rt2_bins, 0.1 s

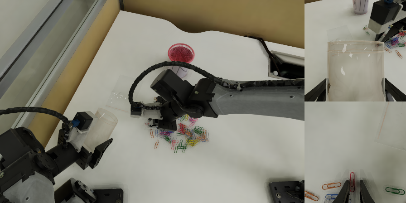R 232 123 14, 1 51 -86, 100 -1 1, 18. L 179 279 85, 64 -54 -55, -65 -76 -2, 83. Camera 25 143 592, 44 -4 -90, -4 -100 2

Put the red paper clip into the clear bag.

0 128 128 128 128 128 128 206 128 128 128 128 128 128 38
